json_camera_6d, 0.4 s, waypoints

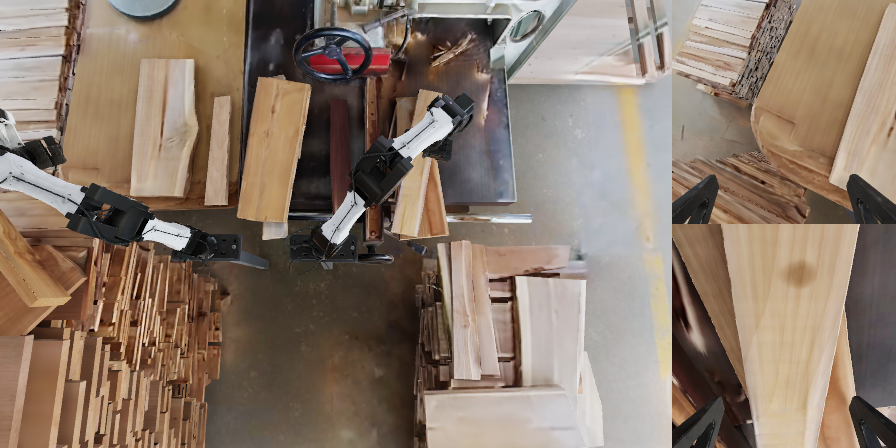R 259 -212 1059, -1 18 98, 98 21 -2, 94. L -741 -174 870, -33 -32 89, 91 -35 22, 95. Camera 1087, 0 -17 -98
{"right": {"position": [0.259, -0.212, 1.059], "rotation": [0.212, -0.961, 0.178, 0.977, 0.211, -0.025], "gripper": 0.094}, "left": {"position": [-0.741, -0.174, 0.870], "rotation": [-0.239, -0.880, -0.410, 0.913, -0.348, 0.215], "gripper": 0.095}}

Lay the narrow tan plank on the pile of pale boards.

{"right": {"position": [0.257, -0.201, 1.104], "rotation": [0.216, -0.961, 0.173, 0.976, 0.214, -0.029], "gripper": 0.095}, "left": {"position": [-0.741, -0.174, 0.870], "rotation": [-0.238, -0.880, -0.411, 0.913, -0.347, 0.214], "gripper": 0.095}}
